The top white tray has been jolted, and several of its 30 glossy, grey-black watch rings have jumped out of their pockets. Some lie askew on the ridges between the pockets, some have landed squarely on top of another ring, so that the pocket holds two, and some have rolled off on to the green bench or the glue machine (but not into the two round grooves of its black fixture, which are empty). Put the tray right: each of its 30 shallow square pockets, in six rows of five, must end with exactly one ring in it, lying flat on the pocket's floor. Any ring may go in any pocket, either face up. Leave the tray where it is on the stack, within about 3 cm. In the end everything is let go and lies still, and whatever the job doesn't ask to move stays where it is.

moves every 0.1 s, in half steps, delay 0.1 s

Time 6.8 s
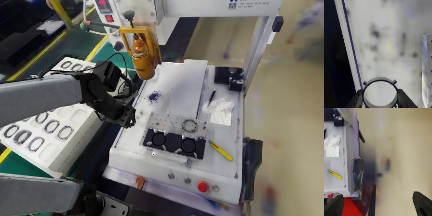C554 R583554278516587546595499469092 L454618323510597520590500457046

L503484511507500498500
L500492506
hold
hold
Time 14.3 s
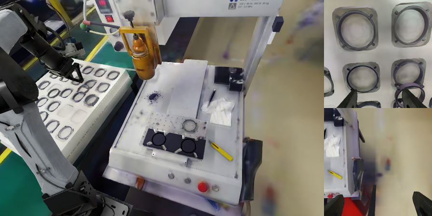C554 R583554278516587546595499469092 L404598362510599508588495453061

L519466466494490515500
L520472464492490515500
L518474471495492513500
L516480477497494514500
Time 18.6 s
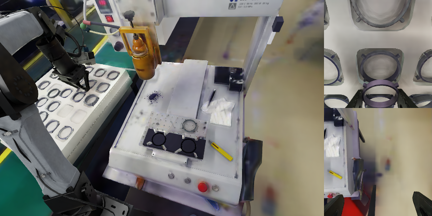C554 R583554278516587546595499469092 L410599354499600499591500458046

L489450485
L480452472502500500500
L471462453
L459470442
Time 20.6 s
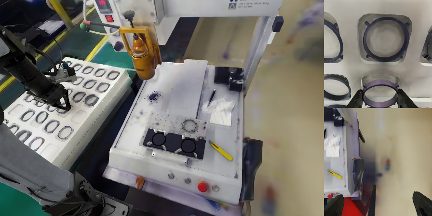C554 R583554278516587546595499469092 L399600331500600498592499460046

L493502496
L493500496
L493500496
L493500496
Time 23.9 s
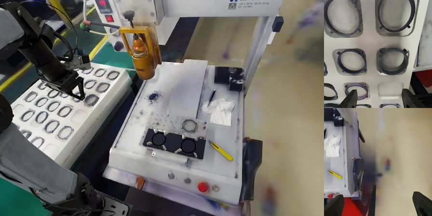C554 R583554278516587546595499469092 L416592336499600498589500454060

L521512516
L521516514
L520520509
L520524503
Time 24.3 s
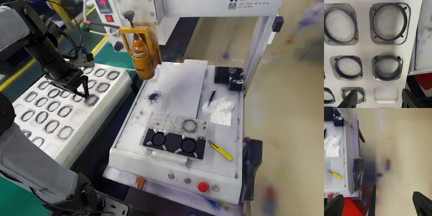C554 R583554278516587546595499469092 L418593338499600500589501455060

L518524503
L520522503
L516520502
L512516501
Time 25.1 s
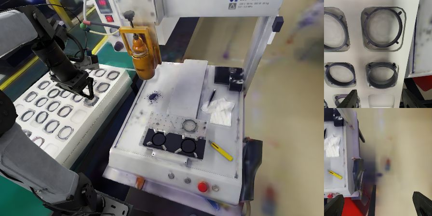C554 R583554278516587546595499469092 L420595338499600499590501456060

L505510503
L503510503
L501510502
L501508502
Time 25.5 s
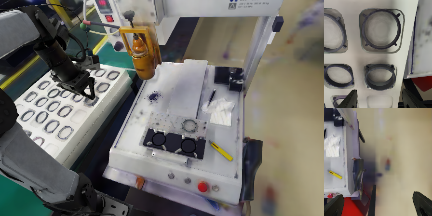C554 R583554278516587546595499469092 L421596338499600498590500457060

L500502502
hold
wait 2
L503506505
L504510507
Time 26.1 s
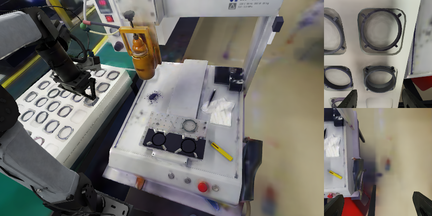C554 R583554278516587546595499469092 L421597338499600498590500457060

L504512507
L504514501
L502516499
L501520494
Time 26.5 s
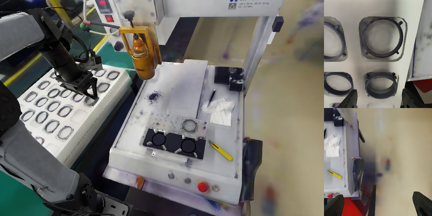C554 R583554278516587546595499469092 L422598340499600499590501456060

L501522494
L500516492
L500510492
L501506494
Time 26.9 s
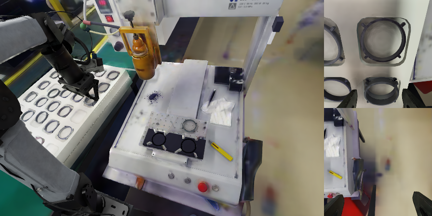C554 R583554278516587546595499469092 L422600340499600499590501457060

L501506494
L501506494
L501506496
L500502498
hold
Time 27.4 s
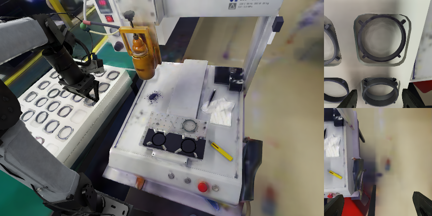C554 R583554278516587546595499469092 L422601339499600498590500457060

hold
L500500498500502500478
L500500500500502500478
L500500500500502500490
L500498500502502500494
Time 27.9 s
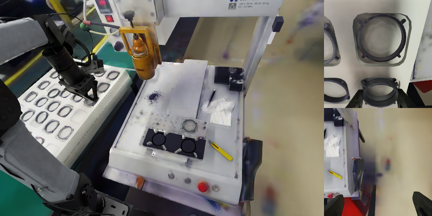C554 R583554278516587546595499469092 L422601339499600498590500457046

L500498500500502500494
L500498500500502500494
L498486508504502501504
L498474516508500502500
L499460512506500501500
L498446508
L490444489504500501500
L483448471502500500500
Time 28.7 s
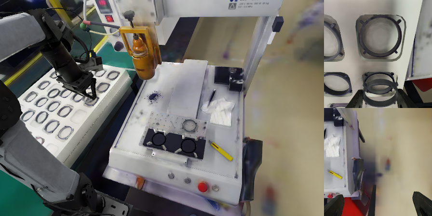C554 R583554278516587546595499469092 L422597338499600496590499457046

L474458456
L461462449510500501500
L472472458510502502500
L477492461506504501500
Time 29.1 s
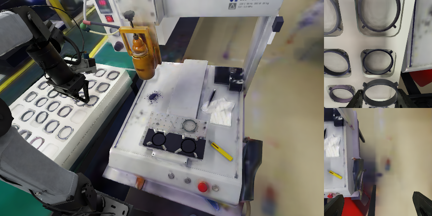C554 R583554278516587546595499469092 L419594332499600496590499457046

L480506466
L476510463
L482498475
L488496482506502501500
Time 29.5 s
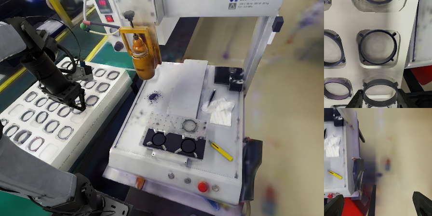C554 R583554278516587546595499469092 L416597326500600495590498456046

L488500489508500502500
L489504487506500501500
L489502487
L490500489
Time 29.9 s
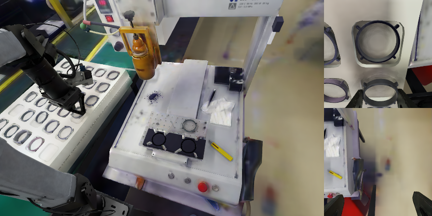C554 R583554278516587546595499469092 L415600324500600495590498456046

L490498491506500501500
L490498491506500501500
L489494493506500501500
L491494494
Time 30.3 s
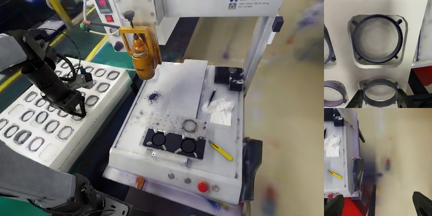C554 R583554278516587546595499469092 L415601324500600496590499455046

L493494494
L493492494
L493492494
L493492494
L495492497
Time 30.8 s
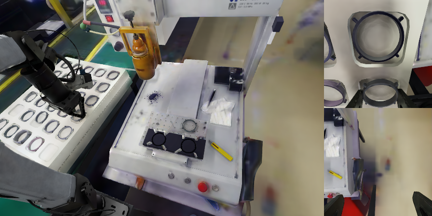C554 R583554278516587546595499469092 L414602323500600496590499456046

L496490499
L498494500
hold
hold
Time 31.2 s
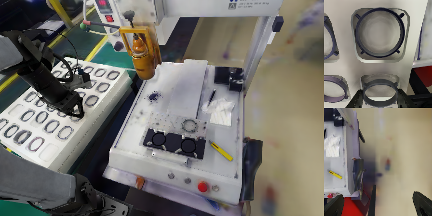C554 R583554278516587546595499469092 L414601323499600498590500456046

hold
L500502500
L500504500
L500504500500500500507
hold
L500502502500500500515
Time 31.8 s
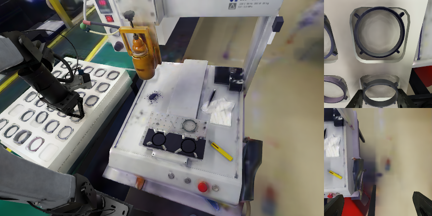C554 R583554278516587546595499469092 L414601323499600498590499456046

L500500502502500500515
L500500502502500500509
hold
hold
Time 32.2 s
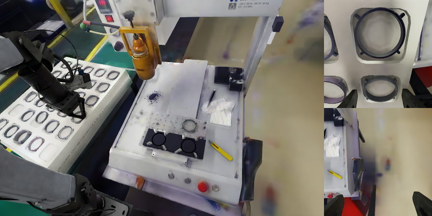C554 R583554278516587546595499469092 L414601323499600499590500456060

hold
L498488508504500501500
L494474515506500501500
L497460512
L498448508504500501500
L524454496502500500500
L549462488502500500500
L571472487
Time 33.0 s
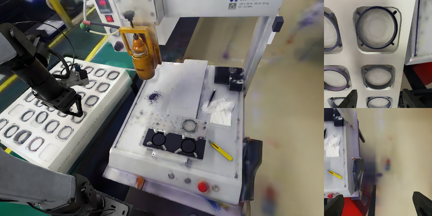C554 R583554278516587546595499469092 L416595321499600498589500454060

L582480486
L585492481498494500500
L586500477496492499500
L588502479496490499500
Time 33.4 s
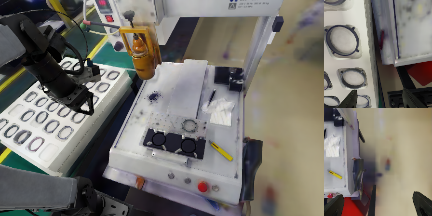C554 R583554278516587546595499469092 L430592319499600501587501451060

L588502479496488501500
L587504481496488501500
L585506483496488501500
L583506484496488501500
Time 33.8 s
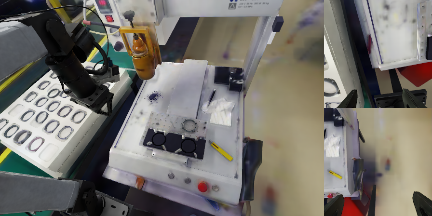C554 R583554278516587546595499469092 L446592317499600500586501450060

L584508484496488501500
L585510489496488501500
L586512493496488501500
L588510502498486501500
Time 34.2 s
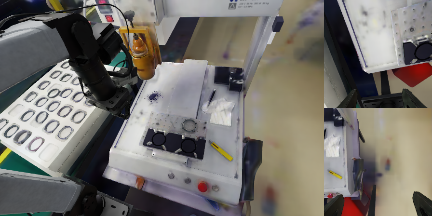C554 R583554278516587546595499469092 L459594313498600499586501449060

L593504507500488500500
L596502510502488500500
L597504508500488500500
L595508508500490500500
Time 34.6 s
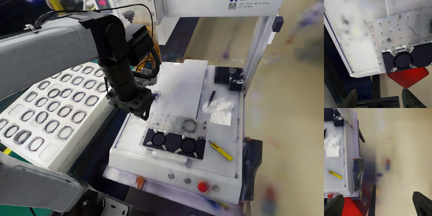C554 R583554278516587546595499469092 L473595312498600499586501449060

L597508508500490498500
L597510508500490498500
L597512506500492500500
L596522504500492500500
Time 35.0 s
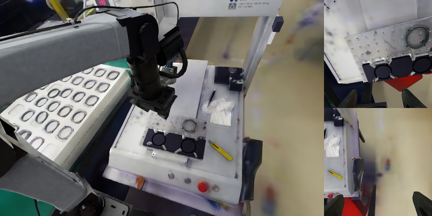C554 R583554278516587546595499469092 L487596313498600499586501450060

L594528503500492500500
L565522502500492500500
L555530504500492500500
L548534504500494500500
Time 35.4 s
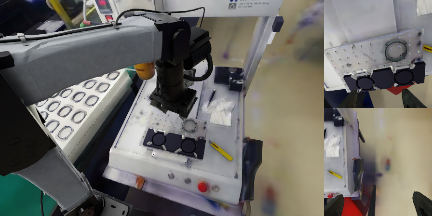C554 R583554278516587546595499469092 L498600313498600499587502451060

L551540503
L537532499
L529528501
L524526502
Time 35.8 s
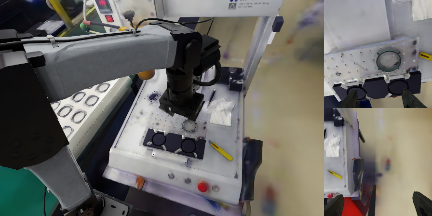C554 R583554278516587546595499469092 L502605313498600500587501451060

L521532499
L514536495
L508540492495498505500
L505542489494498507500
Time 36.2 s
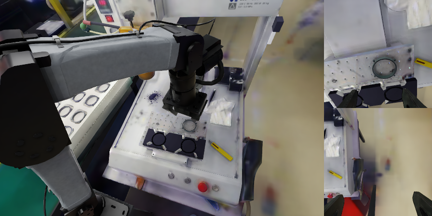C554 R583554278516587546595499469092 L505606314501600502587500451060

L505542489494498507500
L507542489494498507500
L505534489494498507500
L503530488494498507500
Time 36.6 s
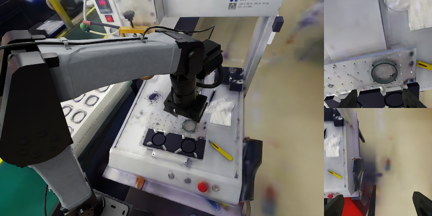C554 R583554278516587546595499469092 L505609314500600502587500451060

L505524489494498507500
L505524489494498507500
L504524491495498505500
L504522491495498505500
L504518493495498505500
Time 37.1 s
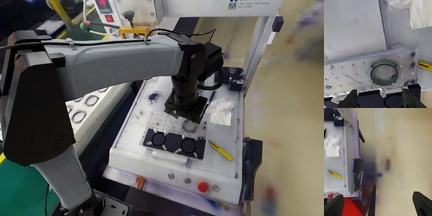C554 R583554278516587546595499469092 L505611314499600500588501452060

L503510495
L502502499
L502496500
L504494501
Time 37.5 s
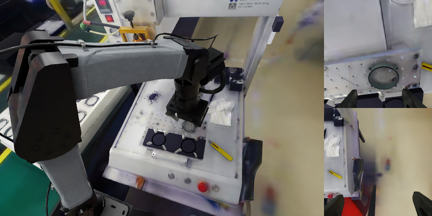C554 R583554278516587546595499469092 L505613313497600499588502452060

L501496502
L503496503
L503496503
L503496503
L503496503
L501496502
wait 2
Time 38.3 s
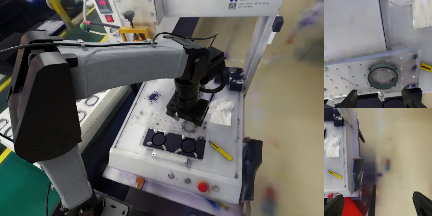C554 R583554278516587546595499469092 L506613313498600499588502452060

L505508503
L509516504
L509520504
L510522502
L508520502
L506520501
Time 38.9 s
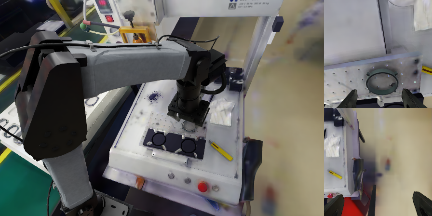C554 R583554278516587546595499469092 L506615314497600499588502452060

L502522499
L497526495
L494524492
L490522491
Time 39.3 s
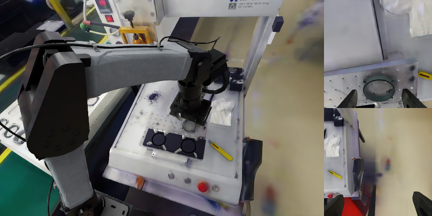C554 R583554278516587546595499469092 L508616315499600500588501452060

L488520489
L488520489
L488520489
L488520489
L492516492
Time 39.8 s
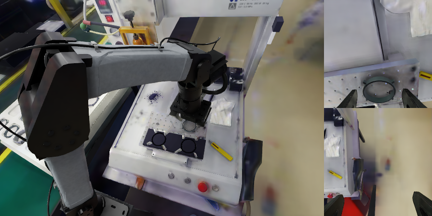C554 R583554278516587546595499469092 L508617315499600500588501452060

L495510495
L499504498
hold
hold
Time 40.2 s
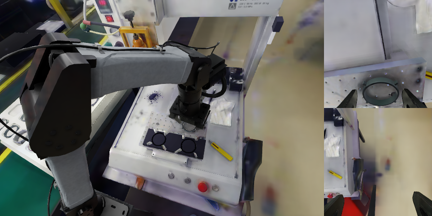C554 R583554278516587546595499469092 L507619314497600499588502452060

hold
L500500500500500500478
L500500500500500500478
L500500500500500500490
L500500500500500500493
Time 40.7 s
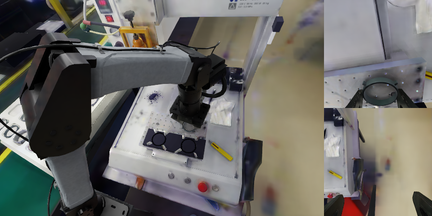C554 R583554278516587546595499469092 L507619314497600499588502452046

L500500500500500500493
L500500500500500500494
L507488506503500497504
L514476512506500493490
L507456506503500497490
L500434500500500500504
L505412505
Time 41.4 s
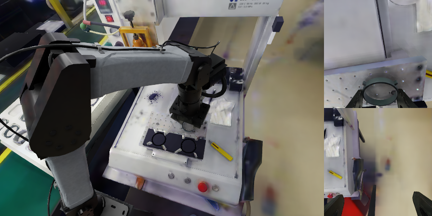C554 R583554278516587546595499469092 L505616313494600496588503452046

L515398512506500491500
L517418515509500488500
L517442515509500488500
L510458509509500490500
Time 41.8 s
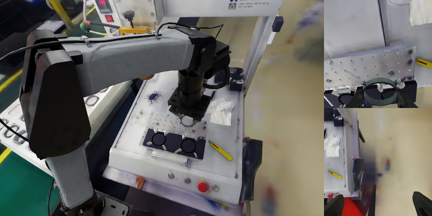C554 R583554278516587546595499469092 L506609313494600496588504452046

L510460509509500490500
L510460509509500490500
L508460508506500491500
L510464509506500491500
L507474506506500493500
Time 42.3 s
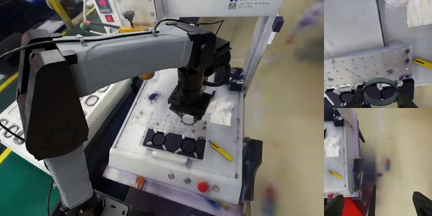C554 R583554278516587546595499469092 L507605314497600498588502452046

L501488502
hold
hold
hold
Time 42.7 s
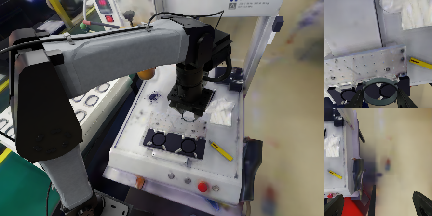C554 R583554278516587546595499469092 L507604314498600500588501452046

L477500494500492500500
L453498490500482500500
L426496481498472501500
L413496484498464501500
L409500485497462503500
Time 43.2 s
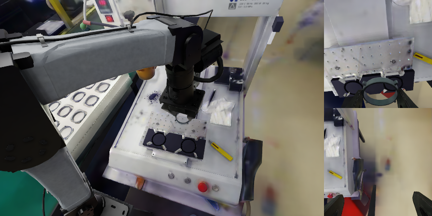C554 R583554278516587546595499469092 L499601312499600500592501462046

L409500483497460503500
L409500483497460503500
L408500481497460503500
L408502481495460503500
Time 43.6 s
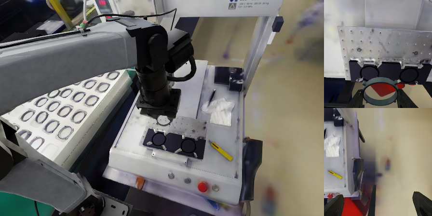C554 R583554278516587546595499469092 L485598310500600501598500481046

L406502478495462505500
L407502476495462505500
L407502474495462505500
L407504474493462504500
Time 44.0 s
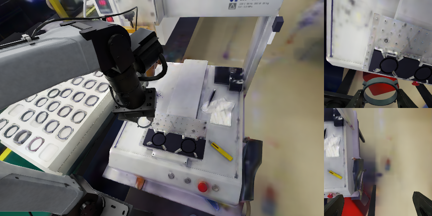C554 R583554278516587546595499469092 L471594307501600502600499501046

L409504475493462504500
L409506475493464504500
L411506475493464504500
L412506473493466504500
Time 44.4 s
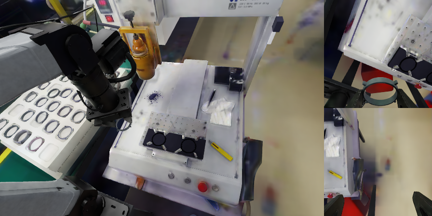C554 R583554278516587546595499469092 L457591305501600502597499523046

L414508474491466504500
L412510473491468504500
L414510474491470504500
L414510472491472502500
